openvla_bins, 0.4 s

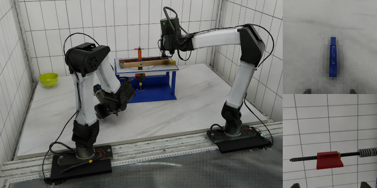R 124 -277 1211, 3 -39 92, -2 92 39, 64. L -207 78 1212, -64 18 75, 65 -39 65, 39. Camera 685, 0 -87 -49

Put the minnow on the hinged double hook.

128 128 128 128 128 128 179 120 129 137 129 127 129 112
